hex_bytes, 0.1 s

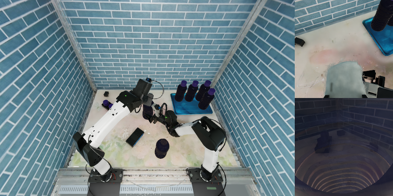R 25 737 498, -78 11 61, 62 0 79, 73. L 8 559 483, 26 67 70, 93 1 -36, 34. Camera 882, 1 76 65, 100 -2 0

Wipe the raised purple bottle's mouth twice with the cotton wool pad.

7FB7F98027EA801801A7283C7DE8997FB7FE7F7FFF
